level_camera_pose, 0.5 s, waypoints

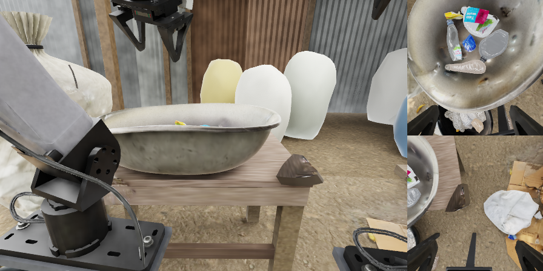R 347 -75 404, 6 89 45, 98 3 -17, 92. L -88 -17 434, 5 88 48, 83 23 -50, 86. Camera 299, 0 35 94, 100 0 0
R587481351506589545598503483092 L478496358505588548583523450086

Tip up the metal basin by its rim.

L496512347499572569532566432077
